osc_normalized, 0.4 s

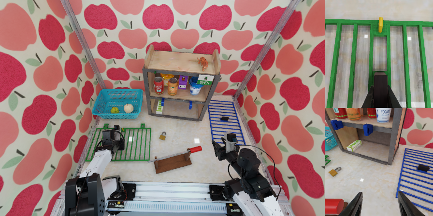R 215 -236 203, 90 28 -34, 29 -96 0, 54. L 267 342 39, 56 2 -83, 3 -100 0, 17. Camera -94 55 867, 62 1 -78, 2 -100 0

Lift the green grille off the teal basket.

[-0.002, 0.000, 0.000, 0.000, 0.000, 0.000, -0.17, -0.003, -0.001, -0.027, -0.001, 0.021, 0.001, 1.00]
